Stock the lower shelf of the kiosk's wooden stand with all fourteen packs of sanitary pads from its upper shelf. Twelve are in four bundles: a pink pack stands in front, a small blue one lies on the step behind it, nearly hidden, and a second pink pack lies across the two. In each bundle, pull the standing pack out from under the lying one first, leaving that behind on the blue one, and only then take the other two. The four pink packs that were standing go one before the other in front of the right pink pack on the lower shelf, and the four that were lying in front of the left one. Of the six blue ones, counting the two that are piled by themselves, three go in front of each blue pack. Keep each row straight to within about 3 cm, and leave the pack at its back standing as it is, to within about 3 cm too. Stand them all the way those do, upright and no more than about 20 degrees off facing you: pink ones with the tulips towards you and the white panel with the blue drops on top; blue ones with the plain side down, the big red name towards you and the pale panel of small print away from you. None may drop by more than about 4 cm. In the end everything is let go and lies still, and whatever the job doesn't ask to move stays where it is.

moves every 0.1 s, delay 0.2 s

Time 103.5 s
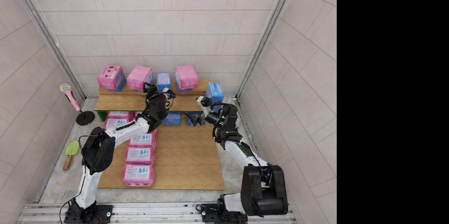C551 R528643376424505565437521425092 L470642408451500587503400502092

L496506516498502501500
L498504515
L498504513
L497504510
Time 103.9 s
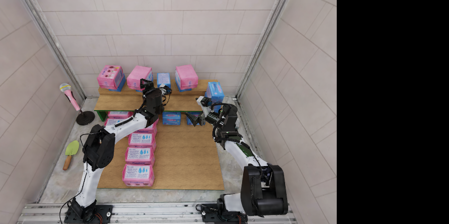C551 R528643376424505565437521425092 L466642415450500587503400502092

L498504507
L499504506
L499504506
L498504507
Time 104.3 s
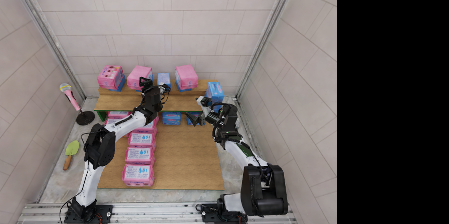C551 R528643376424505565437521425092 L465642418451500587503400502092

L497504507
L498504505
L500504503
L501504501
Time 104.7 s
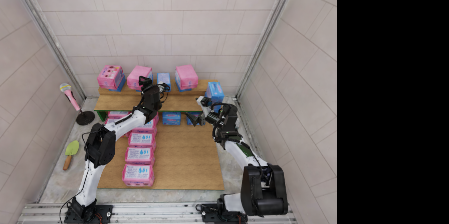C551 R528643376424505565437521425092 L464642420451500587503400502092

L502504500
L502505500
L501505500
L501504500
L501503500
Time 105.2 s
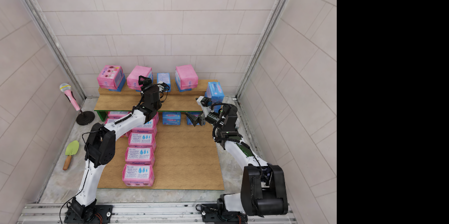C551 R528643376424505565437521425092 L463642421451501587503400502092

L501502500
hold
hold
hold
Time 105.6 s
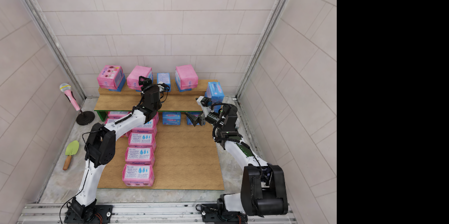C551 R528643376424505565437521425092 L463643421451501587503400503092

hold
R501500501501501499500 L501500499500500500460
R501501502502502497500 L501500499500500500460
R501502506505504493500 L500500499500500500460
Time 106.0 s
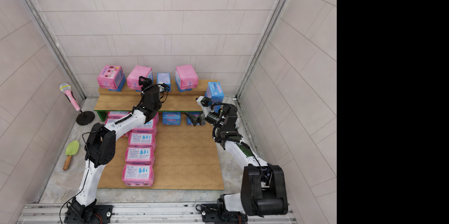C551 R528643376424505565437521425092 L464643421451501587503400503083

R502503510507506490500 L499502500499500501460
R503504515510508485500 L499501500499500501460
R502505518512509482500 L500500499499500501460
R501506519513510479500 L500491498
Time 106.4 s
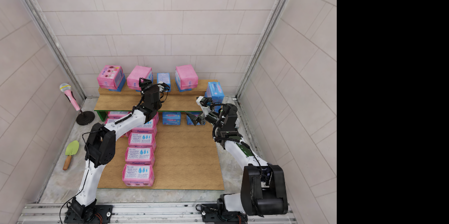C551 R529643378427506568436529429092 L464643421451501587503400503069

R502507520513511478500 L500482497
R503507520514512477500 L499471495498502500490
R504506520514512476500 L498460492498504499490
R505505520514512476500 L494454485496508495490
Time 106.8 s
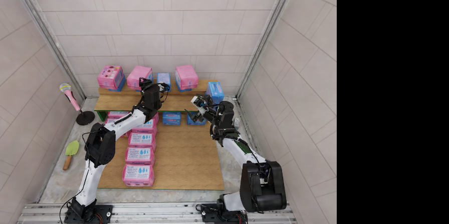C551 R530644384435509575438550440092 L464642421452502587504400505069

R505503520514512476500 L490448477495513493490
R505502519513512476500 L484445466493515490490
R505502518513511477500 L479447460491516488490
R505501514510509482500 L480459465493512489490
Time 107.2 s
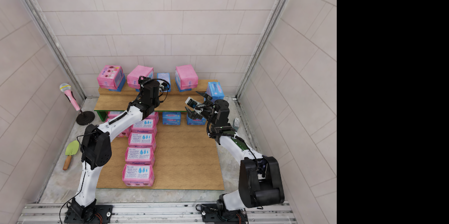C551 R531645390445511583446571454092 L464638419459511591505401514069

R505501513510509482500 L480471464491512489490
R503498513511509482500 L481484462489512490490
R501495512510507484500 L483490464489511492490
R502493513511508483500 L481487460489511490490
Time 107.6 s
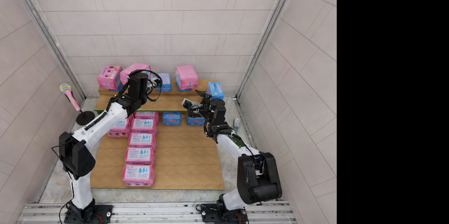C551 R532647394454513588458584466092 L459627409473524593498403525069

R503492514512509482500 L480484457489512488490
R502492512511508485500 L482484462492510489490
R502493512511508483500 L482488461491510488490
R503492513512509482500 L484494460489511488490
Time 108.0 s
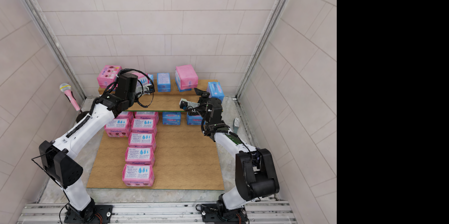C551 R533647397461512591469591474092 L454630400484540590496408540069

R502491511511507485500 L488496468491509490490
R501491510510507486500 L486498466490510490490
R501491510510507486500 L485500464489511489490
R500490508509505489500 L487498470492509491490
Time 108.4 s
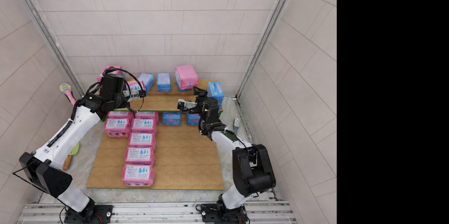C551 R534647401469510595483597484092 L448631390496554584492416553069

R499491510508505490500 L485498469490510491490
R498492511507504491500 L485500468489512490490
R497491510506503494500 L488499473491511492490
R497493509505502496500 L483499471490511492490
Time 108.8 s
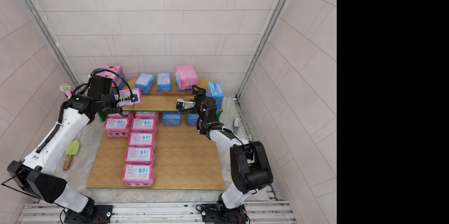C551 R534646404475507597495599491093 L442636381507567574490427567069

R497493508504502497500 L483501468489513491490
R496493507503501498500 L488498472492513492490
R496494505 L483497471492512492490
R496495502 L484497469492514490490
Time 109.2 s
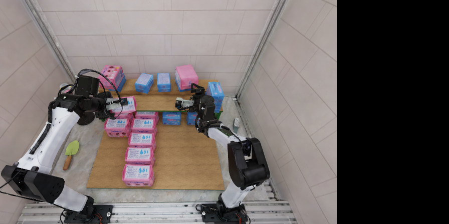C551 R534646407477505597499600494093 L434642375517578561488441580069

R497497501 L488495470493514490490
R497498500 L484498470493513490490
R497498500 L487502469492514489490
R497498500 L488505470492514488490
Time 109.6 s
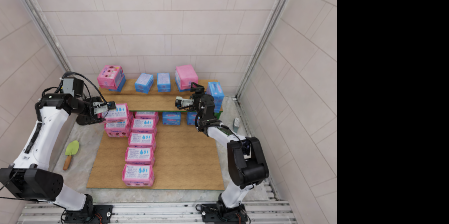C551 R534645408477505597500600495093 L424646368526584548488453588069

R497498500 L487512470490513488490
R498498501 L490518470489513488490
R499497501 L492522468488513488490
R500497500 L497529470487514486490
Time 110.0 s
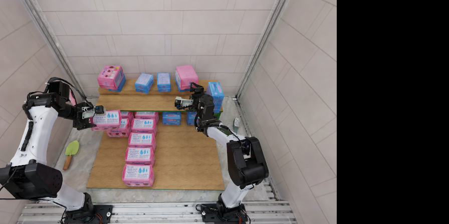C551 R533645408477505597500600495093 L416650361536586537489465593069

L501534472486514484490
L505529477488513485490
L509529486489512483490
L513529493489511481490
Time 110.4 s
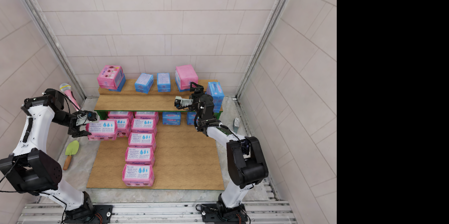C551 R533644408478504597500600496093 L410661355546587520494480598069

L515522495491508483490
L517524498491506482490
L519521502493505482490
L518515503495504484490
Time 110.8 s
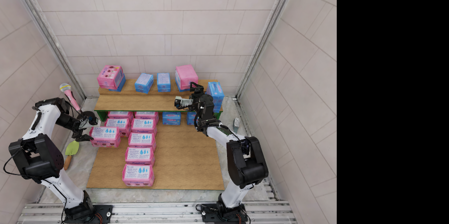C551 R533644408478504597500600496093 L411674355556583505501493600069

L516517503497503487490
L514514502499502490490
L514512501500501491490
L513513500500501491490
